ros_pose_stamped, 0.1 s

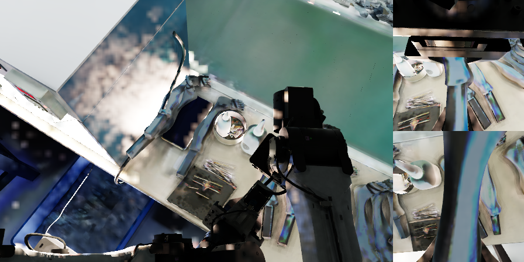R 391 -46 154, 23 2 -97, -15 -99 -6, 38. L 305 -35 150, 86 -15 -48, -17 -98 -1, 24. Camera 150 0 756, 35 20 -91, 50 -87 0
right_pose: {position: {x: 0.3910, y: -0.0457, z: 0.1540}, orientation: {x: -0.990, y: 0.077, z: -0.114, w: 0.019}}
right_gripper: {position: 0.0377}
left_pose: {position: {x: 0.3045, y: -0.0353, z: 0.1496}, orientation: {x: 0.857, y: -0.078, z: 0.508, w: 0.040}}
left_gripper: {position: 0.0236}

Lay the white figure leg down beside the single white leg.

right_pose: {position: {x: 0.3930, y: -0.0467, z: 0.1609}, orientation: {x: -0.989, y: 0.081, z: -0.118, w: 0.020}}
right_gripper: {position: 0.0000}
left_pose: {position: {x: 0.3036, y: -0.0362, z: 0.1477}, orientation: {x: 0.858, y: -0.081, z: 0.506, w: 0.042}}
left_gripper: {position: 0.0001}
